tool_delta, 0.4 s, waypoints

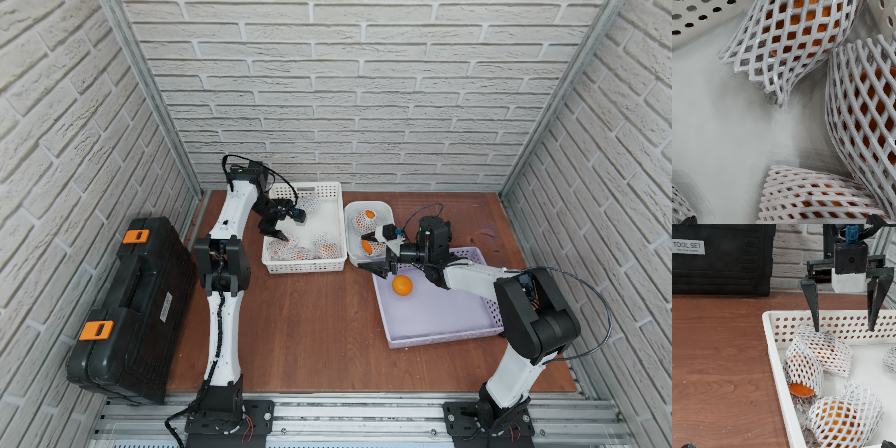R 79 720 490, -97 19 17, 16 -11 98, 80. L -144 788 624, 48 87 6, -31 23 -92, 76. Camera 897, 0 78 63, 100 0 0

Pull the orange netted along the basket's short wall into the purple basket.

R510503501500502497501 L520529485489501509501
